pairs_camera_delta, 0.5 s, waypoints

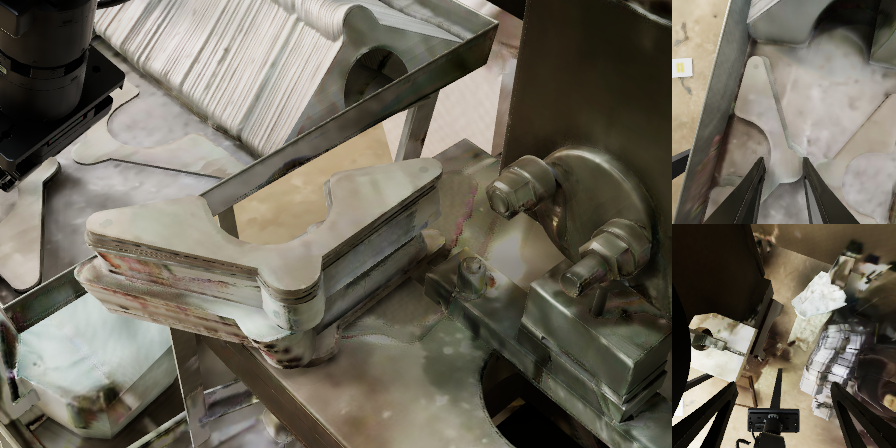R 414 30 196, 22 33 92, 88 34 -33, 93. L -214 -45 675, -32 47 82, 57 -60 56, 39. Camera 460, 0 -71 -70

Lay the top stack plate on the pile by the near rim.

R: position x=+0 y=+0 z=+0 | L: position x=+0 y=-8 z=+0 rotation rx=+1.4 ry=+0.1 rz=+0.6 grip=-11
